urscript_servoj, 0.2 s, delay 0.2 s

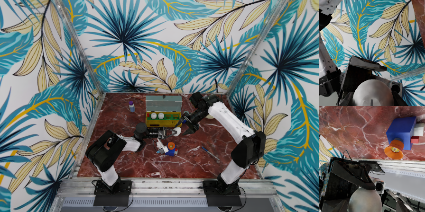R joints 24 98 94 -82 -43 55, 251 -69 226, -25 64 -72, -56 -71 -44, 58. L joints -36 99 35 75 54 109, 238 -38 220, -1 -99 11, 46 -10 -88, 44. Camera -106 55 889, 62 -1 -78, 0 -100 1
servoj([0.4264, 1.7165, 1.6482, -1.4300, -0.7454, 0.9586]) # right
rq_move(96) # right
servoj([-0.6210, 1.7214, 0.6040, 1.3102, 0.9474, 1.9085]) # left
rq_move(134) # left

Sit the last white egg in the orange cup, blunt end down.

servoj([0.4701, 1.6616, 1.5903, -1.3187, -0.7532, 1.0271]) # right
rq_move(94) # right
servoj([-0.6222, 1.7277, 0.6143, 1.3200, 0.9441, 1.9056]) # left
rq_move(144) # left
